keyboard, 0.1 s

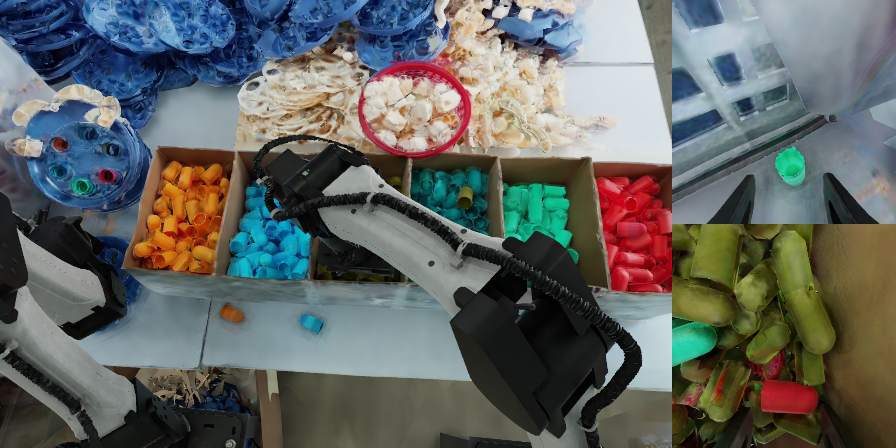R 26 670 203, 28 96 0, 95 -27 -16, 48. L -521 738 259, -77 44 45, 51 1 86, 48. Camera 777, -4 93 37, 100 4 0

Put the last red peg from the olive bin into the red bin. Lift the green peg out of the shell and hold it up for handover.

R> f1 L> a1 f2 w1
